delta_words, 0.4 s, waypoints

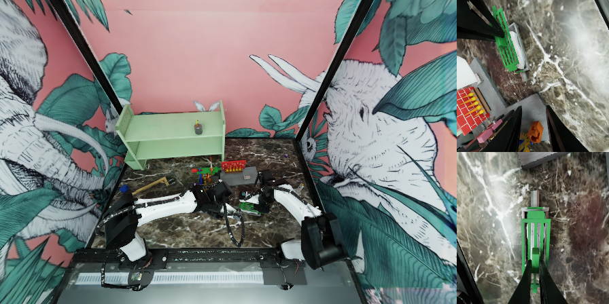R 156 831 322, -25 97 2, 18 2 98, 9. L 1 799 302, 37 91 19, -43 35 -83, 35. Camera 891, 2 77 63, 100 -2 0

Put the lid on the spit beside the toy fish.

R right 1 down 2 tipaway 1 close 9 L right 0 open 1
